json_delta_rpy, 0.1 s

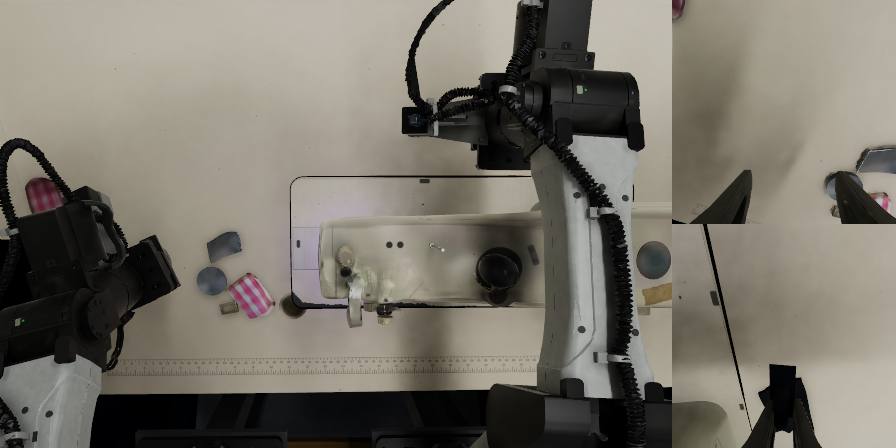R 452 -194 84, 6 -2 -100, 100 -1 6, 13. L 277 240 57, 8 4 -100, 41 -91 -1, 59. Camera 371 4 741, -6 -2 -100, 0 -100 2

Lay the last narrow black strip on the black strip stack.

{"right": {"position": {"x": -0.7, "y": -14.3, "z": -1.9}, "rotation": {"roll": -0.2, "pitch": 0.8, "yaw": 1.1}, "grip": 0.09}, "left": {"position": {"x": -1.1, "y": -3.8, "z": 0.0}, "rotation": {"roll": 0.1, "pitch": -0.2, "yaw": 0.3}, "grip": 0.58}}
